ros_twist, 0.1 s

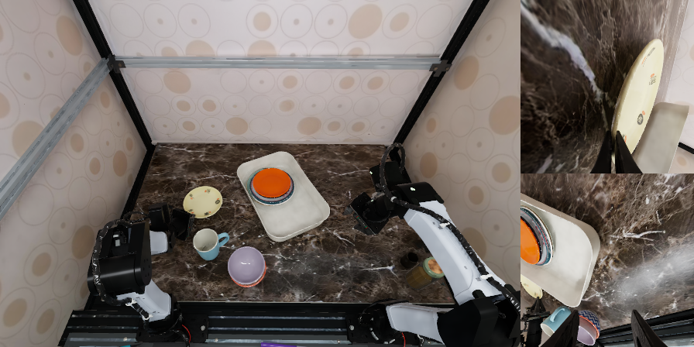R 261 -222 188, 27 28 -92, -66 -64 -39, 50. L 360 307 23, 74 -27 -61, 57 -23 79, 5. Camera -125 52 874, 63 0 -77, 1 -100 0

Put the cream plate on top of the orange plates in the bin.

right_twist: {linear: {x: 0.000, y: 0.000, z: 0.000}, angular: {x: 0.00, y: 0.00, z: 0.00}}
right_gripper: {position: 0.050}
left_twist: {linear: {x: 0.001, y: -0.002, z: 0.017}, angular: {x: -0.01, y: -0.01, z: -0.01}}
left_gripper: {position: 0.000}
